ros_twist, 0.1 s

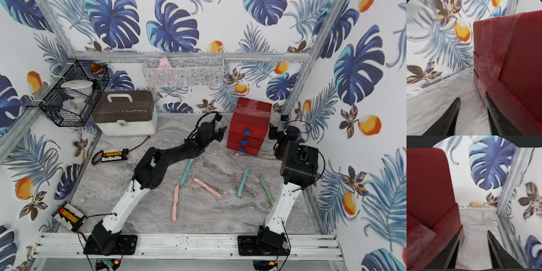R 565 -458 117, 98 2 -20, 2 -100 0, 45. L 554 -167 120, 78 -60 -20, -61 -79 0, 45. Camera -120 -64 872, 63 0 -78, 0 -100 0

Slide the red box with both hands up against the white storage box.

right_twist: {linear: {x: 0.000, y: 0.000, z: 0.000}, angular: {x: 0.00, y: 0.00, z: 0.00}}
right_gripper: {position: 0.045}
left_twist: {linear: {x: 0.005, y: -0.002, z: 0.004}, angular: {x: 0.00, y: 0.00, z: 0.00}}
left_gripper: {position: 0.045}
